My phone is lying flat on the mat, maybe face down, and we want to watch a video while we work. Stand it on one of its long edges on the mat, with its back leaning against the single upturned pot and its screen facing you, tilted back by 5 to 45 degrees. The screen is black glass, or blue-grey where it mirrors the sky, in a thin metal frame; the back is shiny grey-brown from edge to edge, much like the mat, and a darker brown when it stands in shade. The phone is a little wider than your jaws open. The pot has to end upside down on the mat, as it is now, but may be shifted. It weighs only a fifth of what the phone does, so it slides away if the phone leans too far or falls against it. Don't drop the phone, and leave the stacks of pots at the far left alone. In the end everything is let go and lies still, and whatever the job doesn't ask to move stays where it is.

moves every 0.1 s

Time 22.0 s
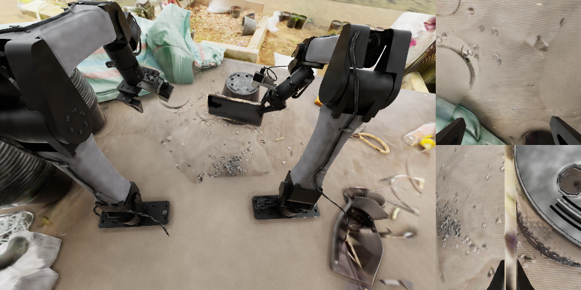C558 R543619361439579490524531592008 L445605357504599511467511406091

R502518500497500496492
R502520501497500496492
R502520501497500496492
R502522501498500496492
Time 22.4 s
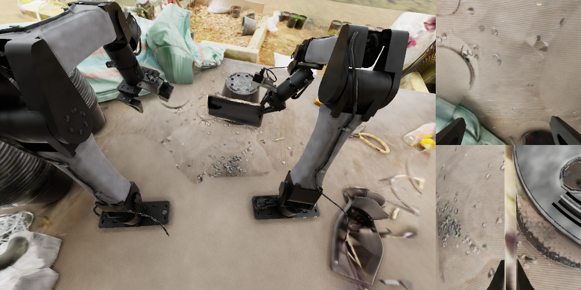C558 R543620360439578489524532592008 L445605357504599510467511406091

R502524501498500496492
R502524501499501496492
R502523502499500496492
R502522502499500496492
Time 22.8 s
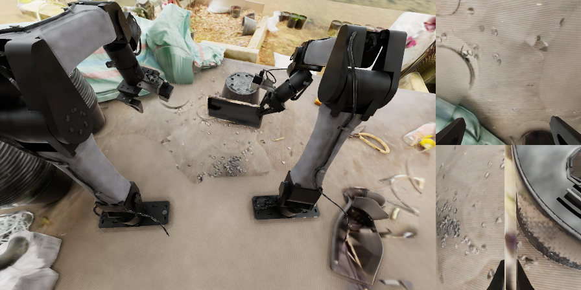C558 R543621360439578488524532591008 L445605357504599510467511406091

R502519502499500496492
R502519502499500496492
R502519502499500496492
R502517502499500496492
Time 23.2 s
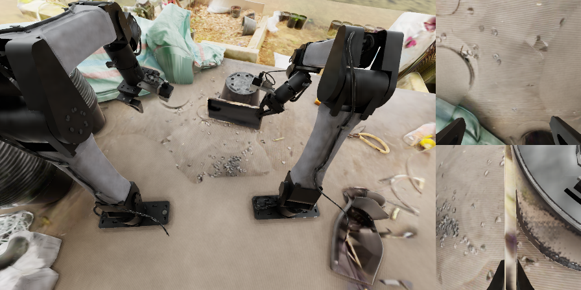C558 R543624360439578487524534591008 L445605357504599510467511406091

R503513503500501496492
R502507504501501497492
R502503503
R502502503
R502502503
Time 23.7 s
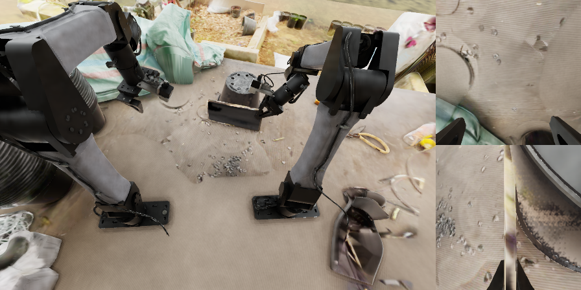C558 R543625360440579487525534591008 L445605357504599510467511406091

R502502503
R502502502
R502502501
R502502501
R502502501
R502502500
R502502501
R502502501
R502502501
R502502500
R501502500
R501502500
R501501500501499499532
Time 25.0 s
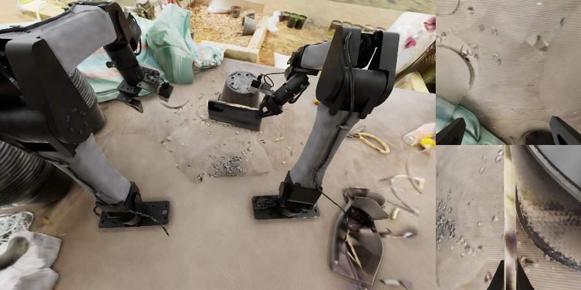C558 R543626361441579488526534590012 L445605358504599510467511406091

R500500500501499499532
R499498498501499499523
R496493492497499501500
R501492487496499502500
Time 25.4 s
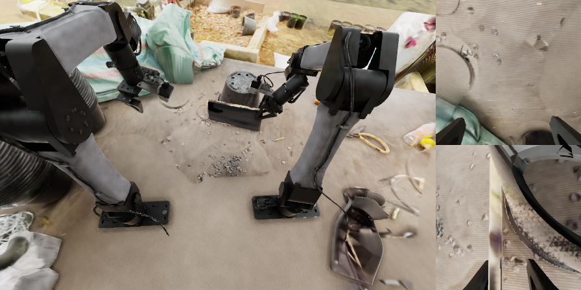C558 R544627363442581491527529592039 L445605358504599510467511406091

R506490484496499502500
R513489482496499502500
R519488480495499502500
R526487478494499502500
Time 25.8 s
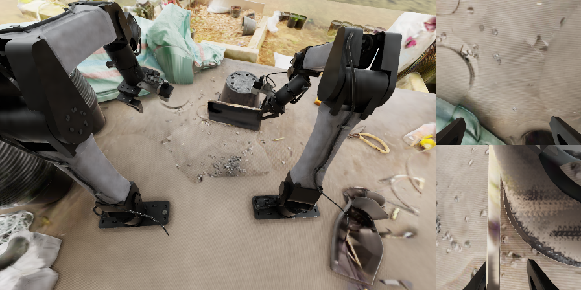C558 R547628363443582493527527592039 L445605358504599510467511406091

R529485476494499502500
R525484477494498503500
R519482477494497504500
R513477474498497503500
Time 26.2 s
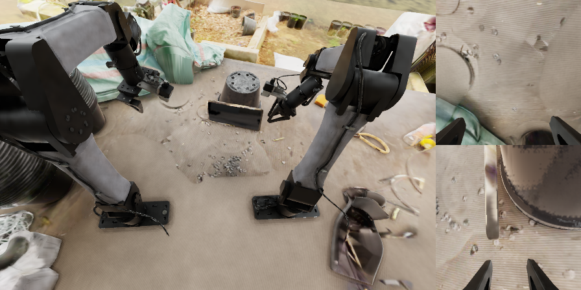C558 R557628360445583493528526592039 L445605358504599510467511406091

R509472472503497502500
R505465465510498501500
R501460462515498499500
R499457462520498498500
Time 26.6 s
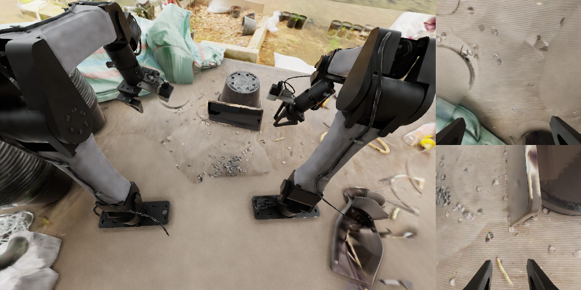C558 R559622351447585502528516595039 L445605358504599510467511406091

R497458464522497498500
R496469474515497500500
R496479485508497502500
R495488493502498504500
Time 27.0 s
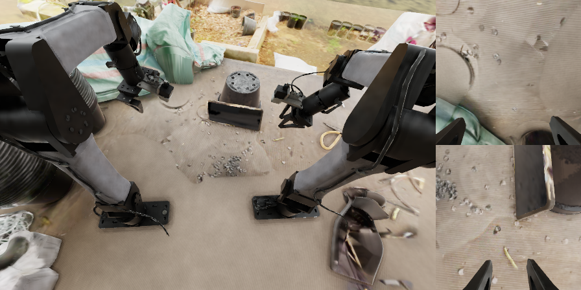C558 R560614346452586515527498596039 L445605358504599510467511406091

R494492493499499505500
R494492492499499505500
R494492491498499506500
R494492491498499506500
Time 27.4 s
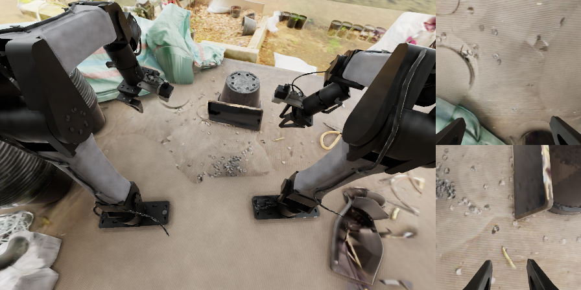C558 R560614346451586516527497596039 L445605358504599510467511406091

R493492491498500505500
R493493492497500504500
R495495494498500503500
R497495496
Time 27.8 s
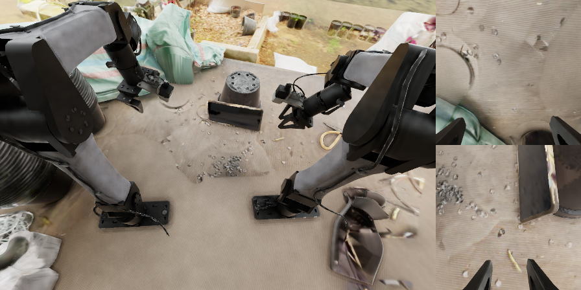C558 R559613344448584514526500596039 L445605358504599510467511406091

R499496499
R500497500
R501498501
R501499502
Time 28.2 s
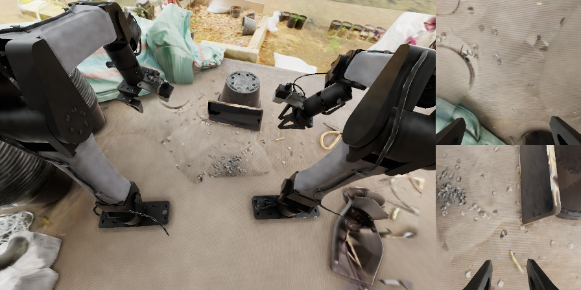C558 R558613343447584514526501596039 L445605358504599510467511406091

R501500502
R501500502
R501500502
R501500502
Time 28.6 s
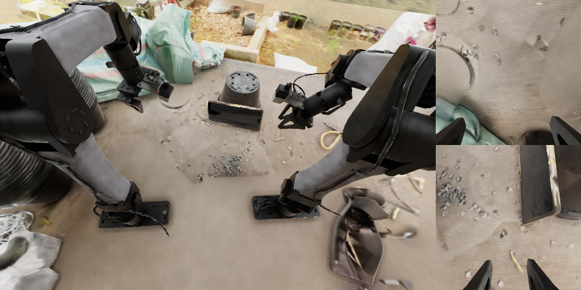C558 R558613343447584514526501596039 L445605358504599510467511406091

R501500502
R501500502
R501500502
R501500502
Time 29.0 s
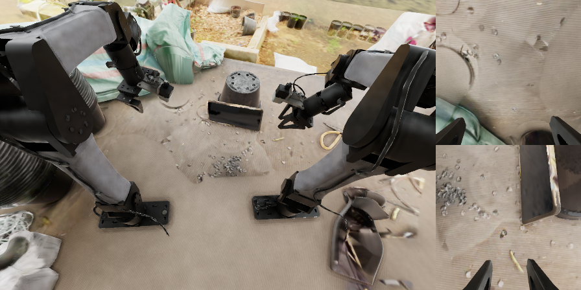C558 R558613343447584514526501596039 L445605358504599510467511406091

R501500502
R501500502
hold
hold
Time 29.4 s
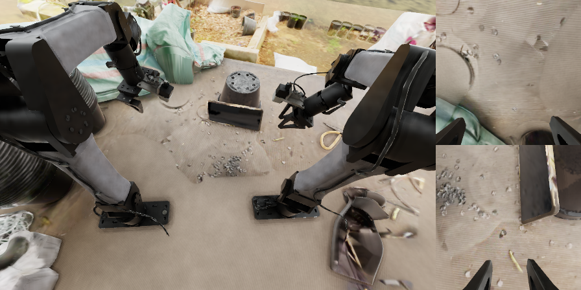C558 R558612343447584514526500596039 L445605358504599510467511406091

done
